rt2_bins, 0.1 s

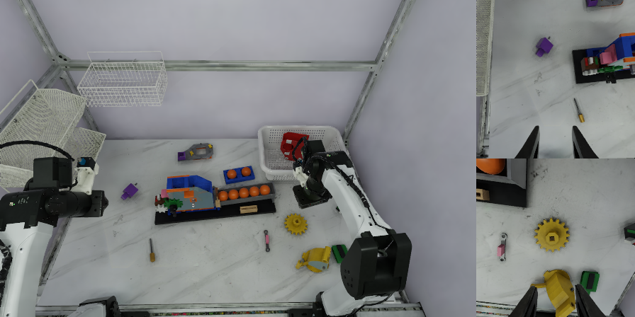R 304 -278 168, 12 -2 -99, 25 -97 5, 38. L 251 326 269, 52 0 -85, 0 -100 1, 31. Camera -120 -41 891, 65 -2 -76, -2 -100 1

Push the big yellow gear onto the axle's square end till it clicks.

0 129 128 118 128 131 128 148 128 128 128 128 128 128 172
